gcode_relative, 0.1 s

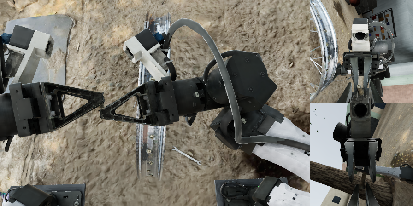R 156 61 560, -22 97 13, 28 19 -94, 9. L 173 82 569, 23 -96 -15, -28 -21 94, 25. Camera 60 -1 870, 33 -2 -94, -3 -100 1

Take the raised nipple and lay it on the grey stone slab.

T1 G91 G1 X-1.0 Y-0.3 Z-1.0 A-0.1 B0.1 C0.3 S0.0
T2 G91 G1 X0.1 Y-0.1 Z-0.5 A0.0 B0.0 C0.0 S0.0
